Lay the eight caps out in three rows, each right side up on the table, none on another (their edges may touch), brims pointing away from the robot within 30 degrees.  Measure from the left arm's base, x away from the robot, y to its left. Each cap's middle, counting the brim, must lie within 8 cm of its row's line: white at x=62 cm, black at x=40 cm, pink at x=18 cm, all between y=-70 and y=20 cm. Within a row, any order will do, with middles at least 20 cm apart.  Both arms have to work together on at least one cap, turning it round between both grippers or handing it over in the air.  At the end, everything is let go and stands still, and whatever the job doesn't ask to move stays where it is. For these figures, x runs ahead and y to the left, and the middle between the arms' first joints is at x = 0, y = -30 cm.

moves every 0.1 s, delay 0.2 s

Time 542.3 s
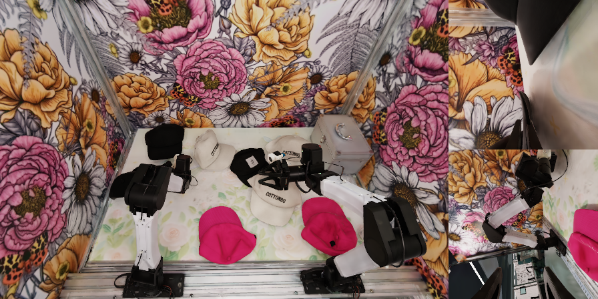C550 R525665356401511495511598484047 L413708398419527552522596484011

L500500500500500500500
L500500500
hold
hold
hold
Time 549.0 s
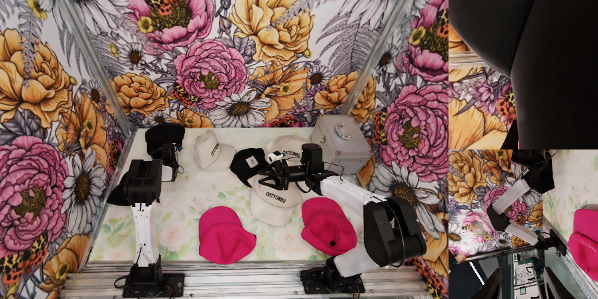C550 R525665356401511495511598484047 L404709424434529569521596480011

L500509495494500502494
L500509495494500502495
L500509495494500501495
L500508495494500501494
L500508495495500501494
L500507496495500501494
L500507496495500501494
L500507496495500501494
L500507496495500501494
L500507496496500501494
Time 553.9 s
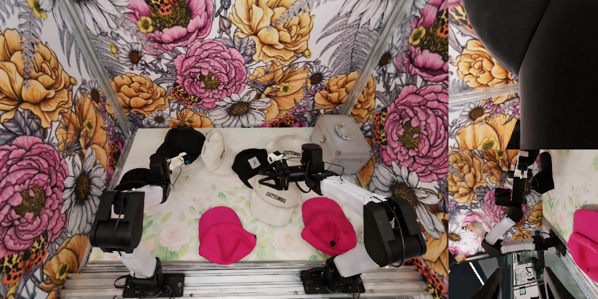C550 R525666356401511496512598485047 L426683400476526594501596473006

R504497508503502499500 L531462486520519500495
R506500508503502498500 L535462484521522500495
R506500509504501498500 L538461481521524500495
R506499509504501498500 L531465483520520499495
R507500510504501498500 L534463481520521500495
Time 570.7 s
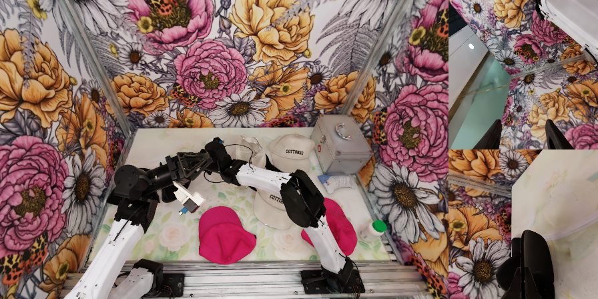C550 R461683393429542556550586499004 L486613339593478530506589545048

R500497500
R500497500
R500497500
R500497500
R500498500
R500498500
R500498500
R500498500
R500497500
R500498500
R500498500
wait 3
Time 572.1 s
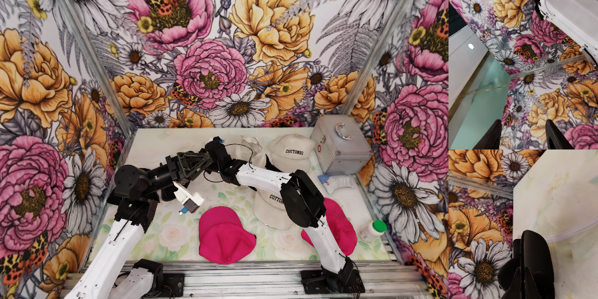C550 R461682393429541557550587500004 L486613339593478530506589545048

R502510500500503499508
R503520500500505499500
R510529500500505499500
R515537498500504499500
R518541497
R522547496499501496500
R523554494498500493500
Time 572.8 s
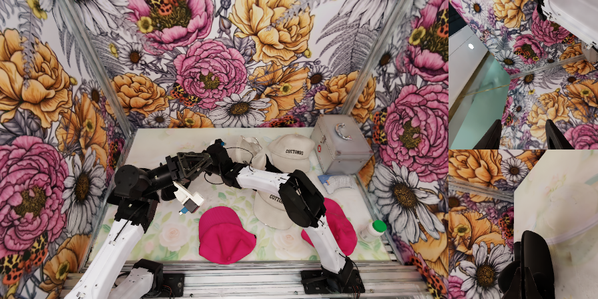C550 R462685394429537560545589499005 L486613339593478530506589545048

R523561492497499490500
R524567492496499487500
R524572491495500485500
R522571492494500483500
R520570492493500481500
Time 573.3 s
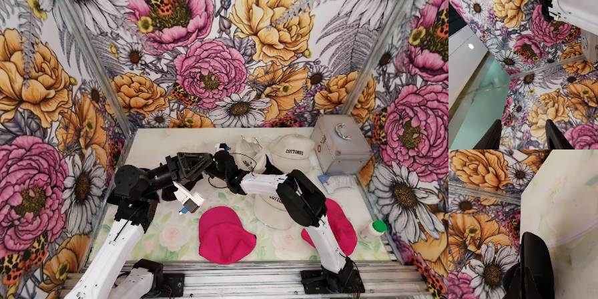C550 R465687394426526562535594503005 L486613339593478530506589545048

R520574493492500480500
R520574493492500480500
R519574493492500480500
R519574493492500479500
R519574493492500479500
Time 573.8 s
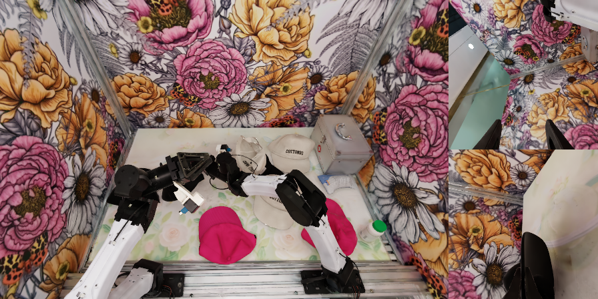C550 R465687394425524562533594504005 L486613339593478530506589545048

R519574493492500479500
R519574493492500479500
R518571493492500479500
R517573492491500479508
R514567490491499480500
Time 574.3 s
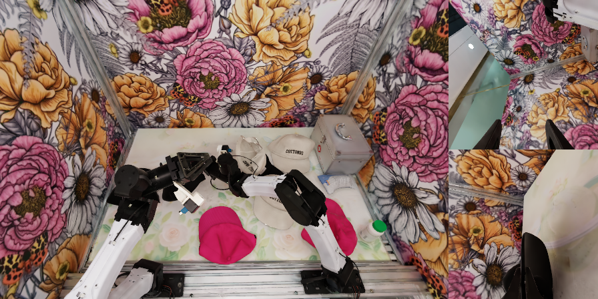C550 R467689394425522563532595505006 L486613339593478530506589545048

R512568488491498480508
R511567486491498480500
R510566486491498481500
R508561485492497481508
R507560484491497481500
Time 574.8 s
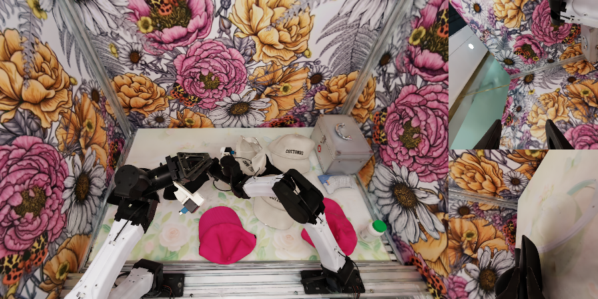C550 R470695397427524565534594504009 L486613339593478530506589545048

R507561483491496482500
R505558482491496483508
R505558481491495483500
R504556481491495483500
R503551481491495484508
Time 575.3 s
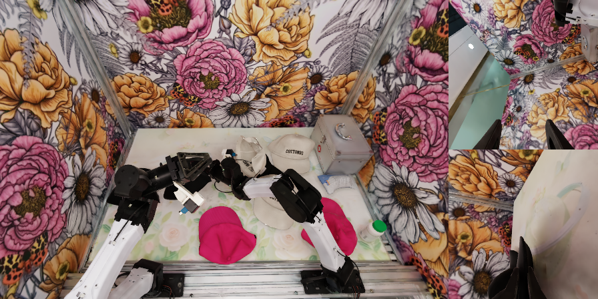C550 R471699397429525566536593503011 L486613339593478530506589545048

R503550481491495484517
R502549481490495484517
R499532484492496490510
R491493492499497500500
R491493492498498501500
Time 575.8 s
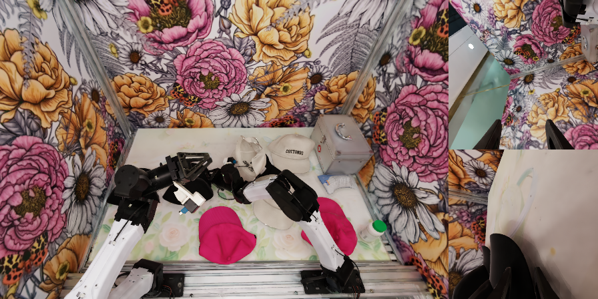C550 R475715394433540563550587498027 L486613339593478530506589545048

R492493493498498502500
R493493494498498502500
R496493496498499502500
R497493498498499502500
R498493499
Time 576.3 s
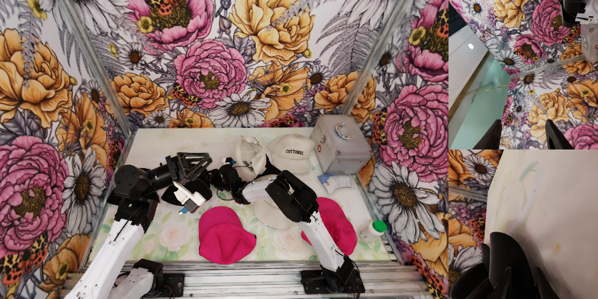C550 R473715393433541561551586498027 L486613339593478530506589545048

R499495500
R499494501
R500495502
R500495502
R500495502
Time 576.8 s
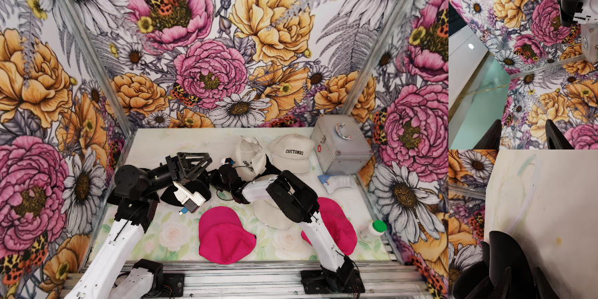C550 R473715392432543560551586496027 L486613339593478530506589545048

R500495503
R500495502
R500495503
R500495502
R500495502
R508494495
R516493488
R520486479503501500500
R519478478505501499500
R511469484511498494500
R504461491517496489500
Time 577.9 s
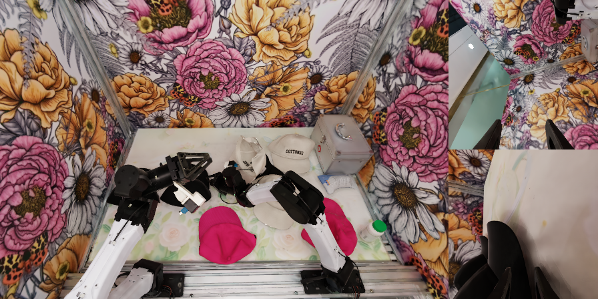C550 R478715386432545557552585495027 L486613339593478530506589545048

R502455499522494486500
R504456500523494483500
R507462500523493481500
R508466499523493479500
R509468499523493478500
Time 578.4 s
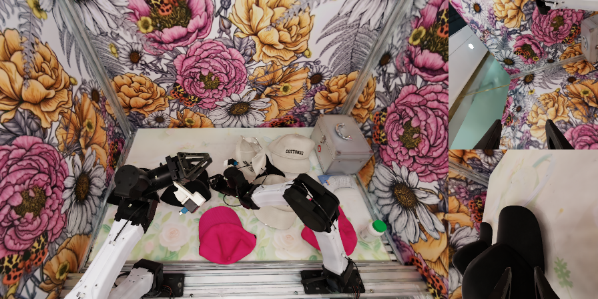C550 R479705379433547557564576512027 L486613339593478530506589545048

R509467499523492478500
R509466500522492478500
R510466500522492479500
R509465501522492479500
R508463501523491480500
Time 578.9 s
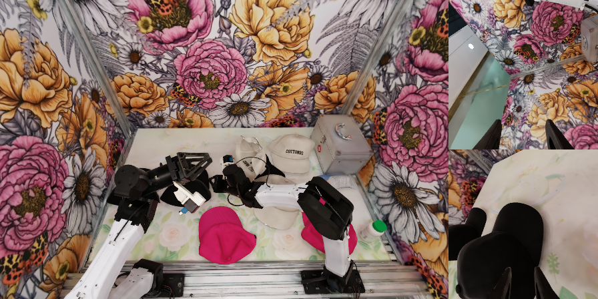C550 R483697375438553558578552534027 L486613339593478530506589545048

R508462502523490480515
R509462502523490480515
R509462503522490480508
R509463502522490480500
R509464502521489480500
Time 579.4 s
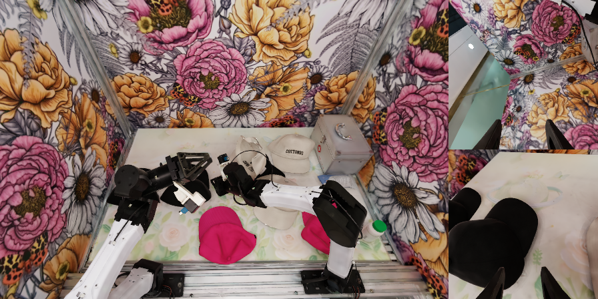C550 R487691372444558560581522554041 L486613339593478530506589545048

R510466501521489480500
R511467502521489480500
R511468502521489480500
R511469502520488480500
R511469502520488480500
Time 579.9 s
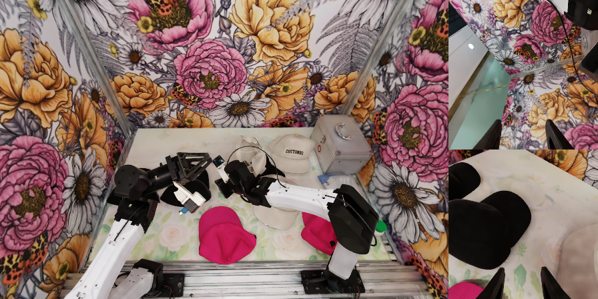C550 R491685369449561561572491569041 L486613339593478530506589545048

R512470502520488480500
R512471502519488480500
R512472502519488480500
R512474503519487480500
R512475503518487480500
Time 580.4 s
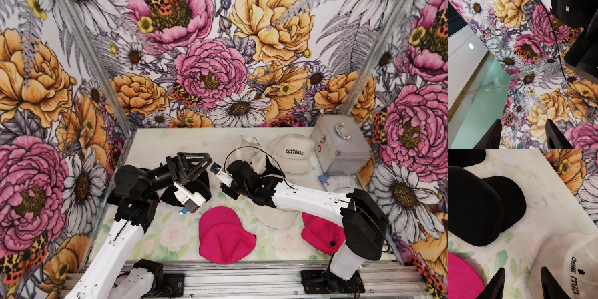C550 R496681366455564562552462577041 L486613339593478530506589545048

R513477503518487480500
R513480502517487479500
R513481502517486479500
R514485502516486479500
R515487502516486479500
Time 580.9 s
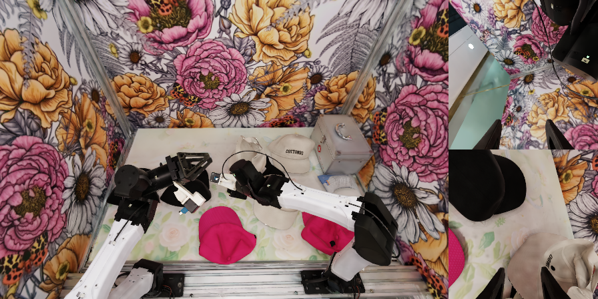C550 R501678364461566563524441577041 L486613339593478530506589545048

R516491502515486479500
R517495502515486478500
R517497503514486477500
R518498504514486477500
R518499504514486478500
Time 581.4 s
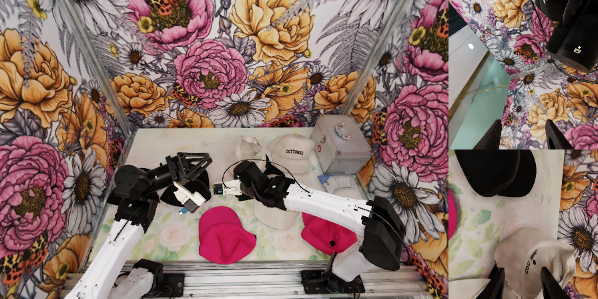C550 R506677362465568565491429570041 L486613339593478530506589545048

R518500504513486478500
R518501505513485478500
R517502507513485478500
R518504507513485478500
R518504509513486478500
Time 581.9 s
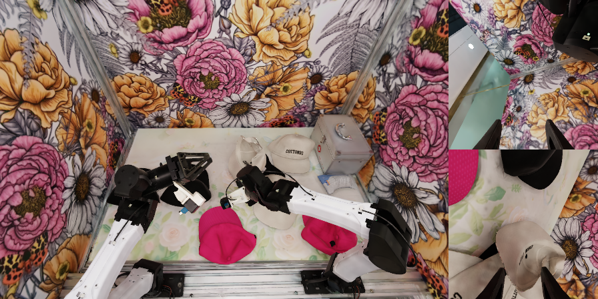C550 R511681359470570565457430557041 L486613339593478530506589545048

R517503511513487480500
R514501512512488482500
R511499512511490486500
R509497513511492489500
R508496512510493491500
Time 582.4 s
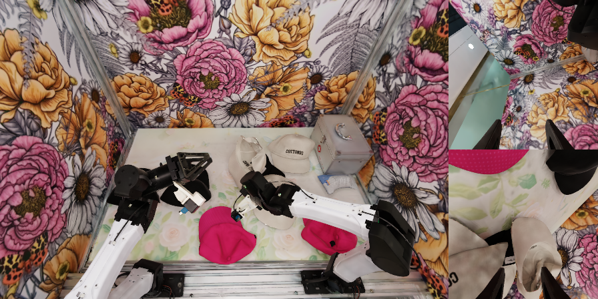C550 R517688358477573564430442541041 L486613339593478530506589544048

R507496512509495493500
R506495513509496493500
R506495513509496494500
R506495512508497495500
R505494512507499497500
